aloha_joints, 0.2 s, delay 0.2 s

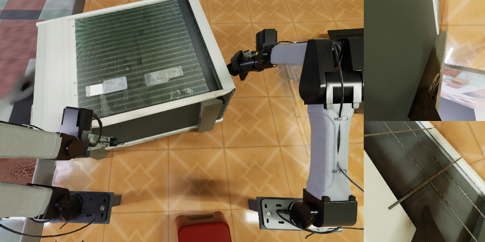R joints 4 155 106 -17 -48 51, 535 -152 250, 23 76 -61, -49 -45 -74, 0. L joints -5 95 14 8 -30 86, 209 375 272, 29 47 -83, -95 3 -32, 0. Camera 54 0 887, 36 2 -93, 3 -100 -1
[-0.089, 1.650, 0.237, 0.137, -0.517, 1.508, 0.00, 0.062, 2.704, 1.857, -0.301, -0.831, 0.889, 0.00]

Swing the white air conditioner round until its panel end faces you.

[-0.054, 1.645, 0.239, 0.108, -0.730, 1.481, 0.00, 0.123, 2.704, 1.853, -0.306, -0.919, 0.884, 0.00]
